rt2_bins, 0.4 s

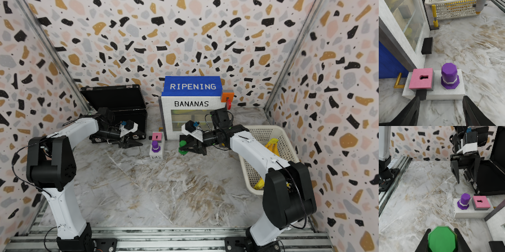R 324 -44 212, 0 92 -40, 100 -1 -1, 29. L 414 157 130, 6 -89 -45, -99 -2 -11, 56. Camera -60 -57 795, 64 -2 -77, -1 -100 1

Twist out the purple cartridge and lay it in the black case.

0 128 128 128 127 128 128 255 129 121 124 128 128 128 106
